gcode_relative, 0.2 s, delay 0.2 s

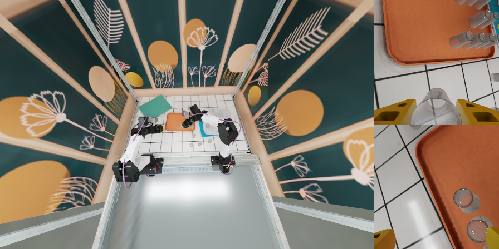R 315 16 118, 5 72 -69, 83 -42 -38, 69. L 252 213 156, 47 -53 -71, -20 -84 50, 31. Camera -167 -11 946, 49 0 -87, -3 -100 -2

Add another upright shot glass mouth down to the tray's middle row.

T1 G91 G1 X-7.1 Y-8.8 Z12.2 A7.0 B2.8 C-2.6 S69.6
T2 G91 G1 X3.6 Y-19.9 Z15.0 A-7.5 B0.5 C0.0 S18.3
